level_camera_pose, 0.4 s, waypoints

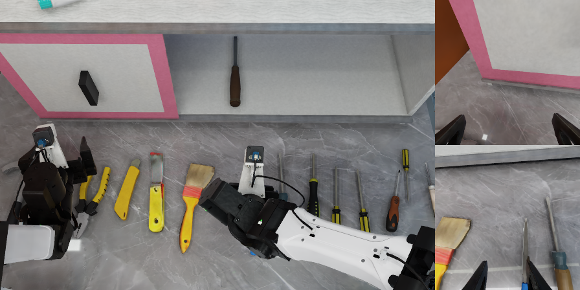R 58 805 267, 2 76 65, 100 3 -7, 43. L -347 795 364, -21 34 92, 98 8 20, 96. Camera 879, -1 91 42, 100 1 0
R515701317502576565600503493043 L413699341479534592598508520096

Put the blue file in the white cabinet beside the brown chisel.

R519707299508579561599500487044
